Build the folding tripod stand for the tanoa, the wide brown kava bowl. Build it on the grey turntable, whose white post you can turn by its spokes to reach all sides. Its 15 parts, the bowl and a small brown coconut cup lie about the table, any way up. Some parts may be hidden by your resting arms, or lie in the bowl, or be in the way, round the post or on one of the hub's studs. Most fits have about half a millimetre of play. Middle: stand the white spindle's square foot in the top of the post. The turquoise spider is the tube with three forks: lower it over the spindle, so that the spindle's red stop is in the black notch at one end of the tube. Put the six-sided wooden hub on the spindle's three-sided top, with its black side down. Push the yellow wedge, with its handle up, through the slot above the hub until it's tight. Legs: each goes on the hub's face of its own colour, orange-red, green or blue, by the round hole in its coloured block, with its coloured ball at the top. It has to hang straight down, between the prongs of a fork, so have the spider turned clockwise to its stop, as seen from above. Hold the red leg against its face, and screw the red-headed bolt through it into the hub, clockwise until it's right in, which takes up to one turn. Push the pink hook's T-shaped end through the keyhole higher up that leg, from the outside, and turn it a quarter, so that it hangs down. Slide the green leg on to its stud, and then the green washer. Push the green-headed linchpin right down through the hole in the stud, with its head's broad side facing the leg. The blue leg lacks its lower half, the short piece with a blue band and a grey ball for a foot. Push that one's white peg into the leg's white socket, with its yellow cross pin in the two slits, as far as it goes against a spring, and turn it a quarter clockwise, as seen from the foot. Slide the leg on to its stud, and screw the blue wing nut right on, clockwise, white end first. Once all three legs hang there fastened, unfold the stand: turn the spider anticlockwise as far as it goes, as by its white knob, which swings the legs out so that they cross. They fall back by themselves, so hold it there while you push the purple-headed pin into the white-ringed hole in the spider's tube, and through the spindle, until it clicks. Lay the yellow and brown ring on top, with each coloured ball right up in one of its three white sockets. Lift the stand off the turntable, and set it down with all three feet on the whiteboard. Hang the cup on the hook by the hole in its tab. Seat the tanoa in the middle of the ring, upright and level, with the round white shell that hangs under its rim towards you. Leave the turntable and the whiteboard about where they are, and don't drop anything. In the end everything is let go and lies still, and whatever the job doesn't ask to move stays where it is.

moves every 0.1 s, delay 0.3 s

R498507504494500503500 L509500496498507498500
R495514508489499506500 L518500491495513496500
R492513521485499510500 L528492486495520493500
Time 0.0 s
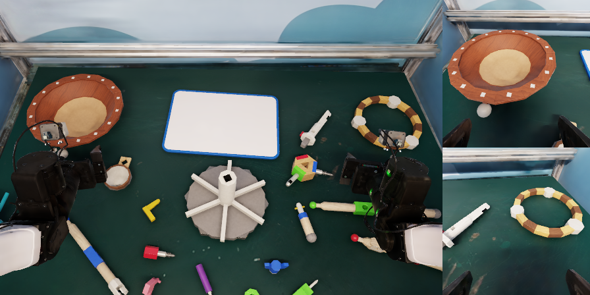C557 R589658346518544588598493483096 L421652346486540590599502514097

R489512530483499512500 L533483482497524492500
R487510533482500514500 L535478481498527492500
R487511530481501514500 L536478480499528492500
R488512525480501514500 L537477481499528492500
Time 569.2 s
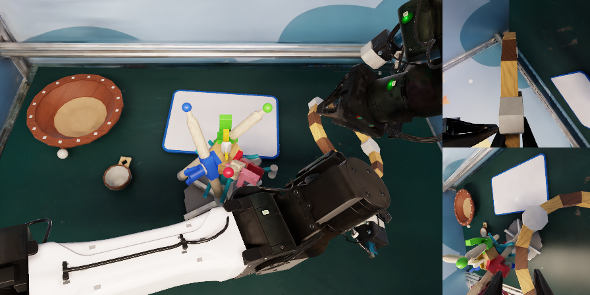C557 R545602332457580541584552486031 L550612318549541577445583491017

R503496496 L499496500
R502497497 L499496500
L499496500
L499496500
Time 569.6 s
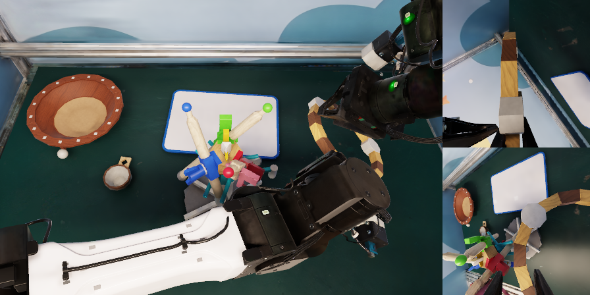C557 R545602331457580541584552486031 L550612318549541577445583491017

R500502500 L499496499
R500502500 L499496499
R500502500 L499497500
R500502501 L499497500
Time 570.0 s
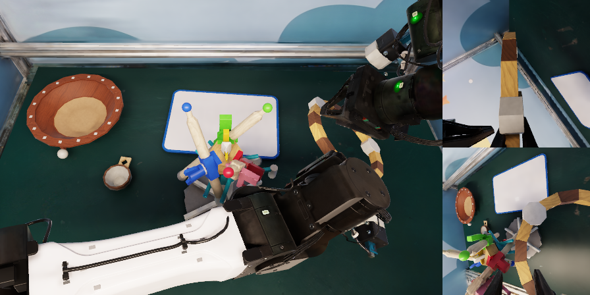C557 R546601331456580542584552488031 L550612318549541577445583491017

R500502501
R500502501
R500502501
R500502501
R499496504505494503500
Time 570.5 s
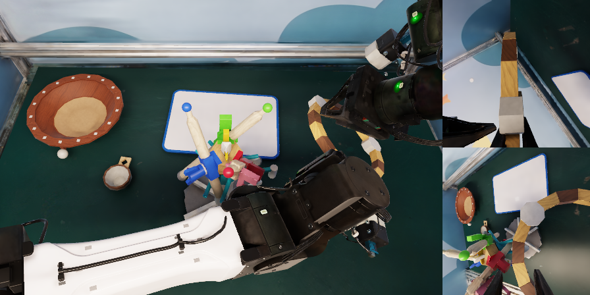C557 R546601330456580542584552488031 L550611318550540577446584491017

R498491507510487506500
R503486511516483508500
R505479514522481510500
R507475514526481509500
R507473513529481509500
R506473512530481507500
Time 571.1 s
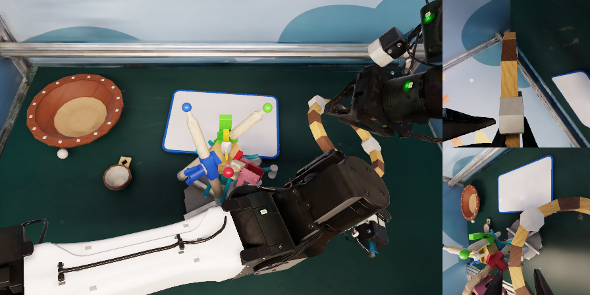C557 R548601333449575542582557497031 L550611318550540577446584491017

R506473512530482506500
R507475512530483504500
R508477511529485503500
R508479510528487502500 L500502500
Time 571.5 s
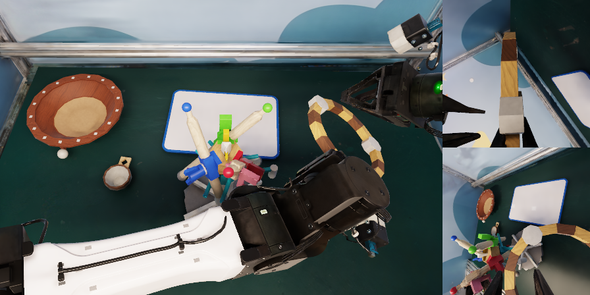C557 R554597337438561549576562519031 L550611318550540577446584491017

R508479509527488501500 L500503500500500501490
R506481507524490501500 L492492499
R505483505520491500500 L485481497501499501490
R501486502515493500500 L477470494503498499490
